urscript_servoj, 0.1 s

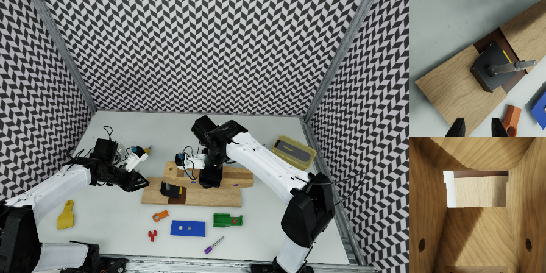R joints 41 100 94 -72 -7 -46, 263 -49 173, 6 21 -98, 100 -4 6, 76. L joints -7 76 46 -37 33 17, 268 182 100, 24 -58 -78, -56 -74 38, 26. Camera -110 -51 817, 65 2 -76, 4 -100 1
servoj([0.7105, 1.7469, 1.6437, -1.2604, -0.1178, -0.8095]) # right
rq_move(50) # right
servoj([-0.1137, 1.3296, 0.7964, -0.6513, 0.5791, 0.3046]) # left
rq_move(185) # left

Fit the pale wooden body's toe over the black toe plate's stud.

servoj([0.7086, 1.8374, 1.7197, -1.2523, -0.1705, -0.8315]) # right
rq_move(159) # right
servoj([-0.0372, 1.2621, 0.7015, -0.5455, 0.7136, 0.3597]) # left
rq_move(184) # left
